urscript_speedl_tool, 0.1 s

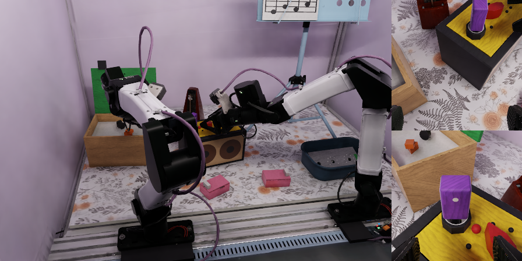R 43 506 892, -78 41 48, 52 -2 86, 49. L -112 455 802, 38 62 68, 88 -1 -48, 71. Camera 688, 0 52 85, 100 -1 0

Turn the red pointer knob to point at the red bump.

speedl(in_tool([0.000, 0.000, 0.000, 0.00, 0.00, 0.00]), a=5) # right
rq_move(119) # right
speedl(in_tool([0.000, 0.000, 0.000, 0.00, 0.00, 0.00]), a=5) # left
rq_move(58) # left
